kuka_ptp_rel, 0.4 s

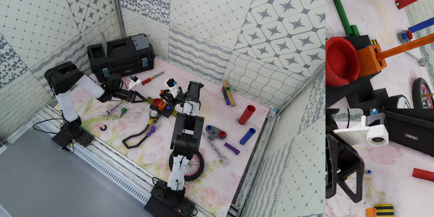R joints 19 113 75 -4 -65 -39, 386 -7 162, -1 96 -28, 100 1 -2, 19. L joints -14 100 30 44 47 -39, 336 94 90, 41 -87 -29, -35 -44 83, 69. Camera -131 -339 964, 46 30 -84, 54 -84 0

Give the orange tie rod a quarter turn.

R: PTP_REL {A1 -0.02, A2 0.05, A3 0.14, A4 -0.18, A5 0.12, A6 -0.01}
R: GRIP(16.9)
L: GRIP(70.3)
